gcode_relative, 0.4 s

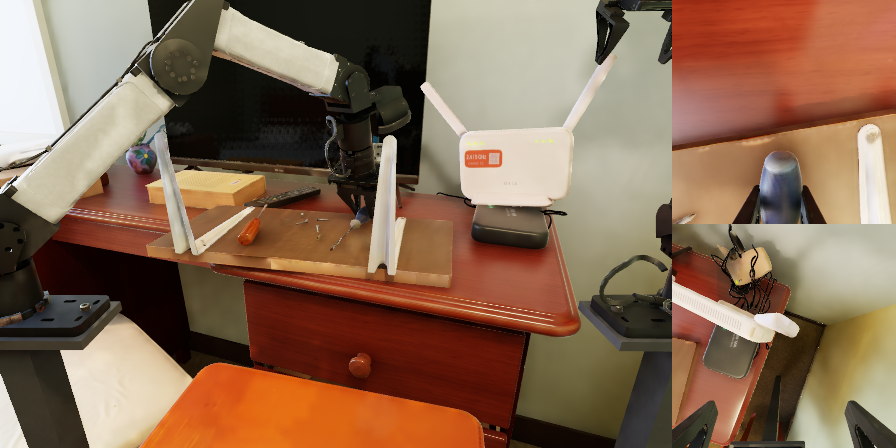R 278 -447 310, 45 0 -89, -1 -100 0, 95. L 322 -35 42, 31 -13 -94, -39 -92 0, 27. Camera -408 1 289, 94 2 -35, 2 -100 -1

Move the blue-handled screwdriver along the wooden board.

T2 G91 G1 X-0.9 Y-0.3 Z47.0 A0.2 B0.2 C-0.4 S0.0
